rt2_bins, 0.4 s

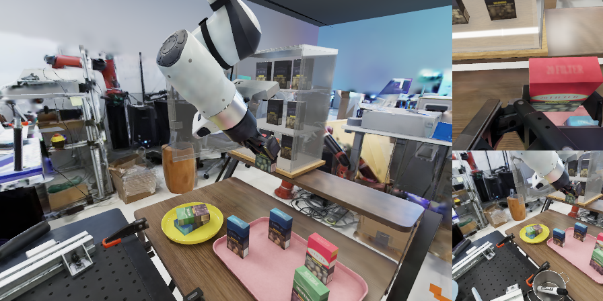R 638 -5 238, 72 2 -69, -1 -100 -4, 58. Camera 230 -364 427, 58 75 -32, 79 -61 0

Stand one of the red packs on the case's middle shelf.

0 167 168 175 122 121 118 84
